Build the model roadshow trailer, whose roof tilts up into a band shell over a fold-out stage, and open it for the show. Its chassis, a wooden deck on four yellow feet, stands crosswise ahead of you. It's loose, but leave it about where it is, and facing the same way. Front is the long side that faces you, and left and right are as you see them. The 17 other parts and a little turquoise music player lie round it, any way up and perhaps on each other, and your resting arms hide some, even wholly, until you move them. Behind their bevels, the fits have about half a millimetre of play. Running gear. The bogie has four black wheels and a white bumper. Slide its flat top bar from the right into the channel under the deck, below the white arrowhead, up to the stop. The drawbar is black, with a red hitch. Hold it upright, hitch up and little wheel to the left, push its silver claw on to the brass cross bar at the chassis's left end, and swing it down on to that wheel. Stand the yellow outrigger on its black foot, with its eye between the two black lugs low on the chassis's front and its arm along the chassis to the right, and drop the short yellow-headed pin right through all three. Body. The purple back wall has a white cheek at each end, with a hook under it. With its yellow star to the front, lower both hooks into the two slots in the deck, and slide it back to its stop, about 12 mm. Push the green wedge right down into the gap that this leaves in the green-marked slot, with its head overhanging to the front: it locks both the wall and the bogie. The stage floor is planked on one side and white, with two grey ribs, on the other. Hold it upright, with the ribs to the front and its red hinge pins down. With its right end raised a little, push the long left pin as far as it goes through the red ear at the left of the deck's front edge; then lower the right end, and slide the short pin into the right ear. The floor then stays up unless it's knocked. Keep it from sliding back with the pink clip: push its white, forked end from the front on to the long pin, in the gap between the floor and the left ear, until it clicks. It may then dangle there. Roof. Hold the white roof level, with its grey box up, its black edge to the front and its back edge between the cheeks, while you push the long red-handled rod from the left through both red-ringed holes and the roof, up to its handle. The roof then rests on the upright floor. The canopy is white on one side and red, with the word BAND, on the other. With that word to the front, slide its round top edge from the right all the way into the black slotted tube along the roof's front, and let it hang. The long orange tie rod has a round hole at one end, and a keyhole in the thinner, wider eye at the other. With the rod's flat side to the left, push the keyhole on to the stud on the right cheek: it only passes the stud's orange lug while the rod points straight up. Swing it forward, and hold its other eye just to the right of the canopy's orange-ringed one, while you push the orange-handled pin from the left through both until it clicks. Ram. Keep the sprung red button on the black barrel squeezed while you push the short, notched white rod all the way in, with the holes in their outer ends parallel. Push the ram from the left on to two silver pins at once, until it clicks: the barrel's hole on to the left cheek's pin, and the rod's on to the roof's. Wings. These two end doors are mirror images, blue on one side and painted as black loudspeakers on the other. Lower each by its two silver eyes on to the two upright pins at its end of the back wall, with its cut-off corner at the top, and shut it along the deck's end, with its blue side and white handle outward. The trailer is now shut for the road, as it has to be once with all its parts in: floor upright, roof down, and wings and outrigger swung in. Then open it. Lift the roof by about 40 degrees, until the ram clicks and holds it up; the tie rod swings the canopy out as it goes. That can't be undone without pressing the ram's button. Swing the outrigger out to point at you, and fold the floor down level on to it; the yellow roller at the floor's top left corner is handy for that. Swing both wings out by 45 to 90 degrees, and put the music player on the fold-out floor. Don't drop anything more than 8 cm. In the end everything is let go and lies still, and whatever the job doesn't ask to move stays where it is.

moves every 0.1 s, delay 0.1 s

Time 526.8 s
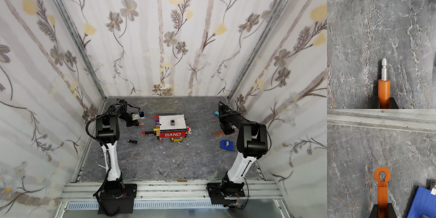C551 R619713369550586505512499401011 L451722390548587509516501401012

L500499500500500500494
L500499500500500500494
L500496500
L500494500
L500484500
L500474500
L500469501
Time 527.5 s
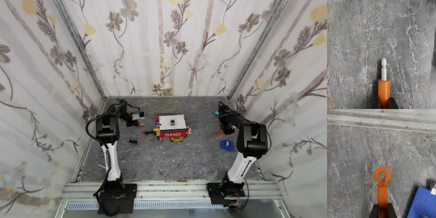C551 R619713369550586505512499401011 L451720390548587507516499401012

L500467501
L500473499
L500477499
L500481500
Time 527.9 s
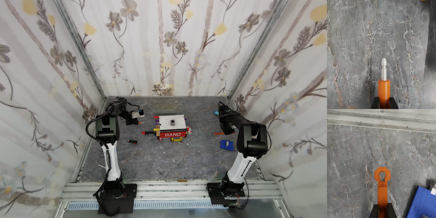C551 R619713369550586505512499401011 L451717389548587506516497401012

L500481502504500500490
L500481503504500500490
L500481503504500500490
L500481503505500500490
L500481503505500500490
L500481504505501500490
L500481503505501500490
L500481504505500500490
L500481504505500500490
L500481504505501500490
L500481504505500500490
L500481504505500500490
L500481504505500500490
L500481504505500500490
L500481504505500500490
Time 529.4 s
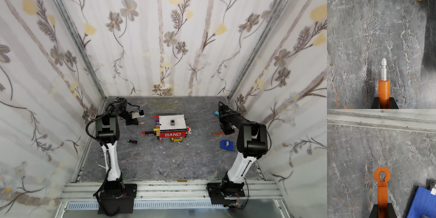C551 R619713369550586505512499401011 L451717389548587505516497401012

L500482503504500500490
L500487502503500500490
L500494501
hold
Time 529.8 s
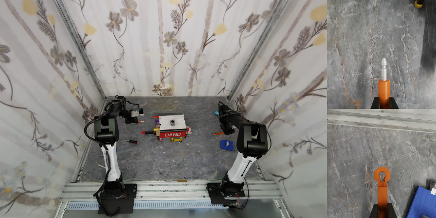C551 R619713369550586505512499401011 L451713390548587509516501401012

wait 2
R483494505499500514490 L505476500
R465488510498501527490 L510452500500501500490
R447481516498501540490 L524432499500502501490
R437481516497501547490 L535424493
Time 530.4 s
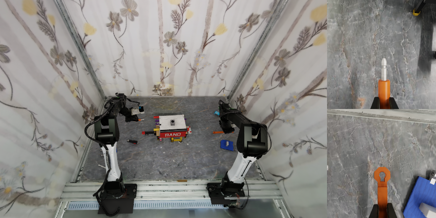C551 R613707373536593507513503401011 L454702393548587511515504401012

R430489509492500552490 L547430482496502501490
R425494503488499555490 L553441474493501502490
R421492503488499556490 L556454466491500502490
R419486504489499557490 L556461462491499502490
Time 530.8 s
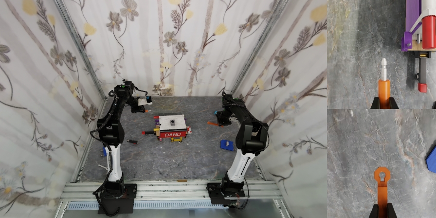C551 R595701379490599504512505401011 L473677390548587511509508401012

R417481506490499557490 L556472455492499502490
R415477508491499558490 L555475452494498501490
R411475509491500558490 L555483448496498500490
R408472510492500558490 L555491447497497499490
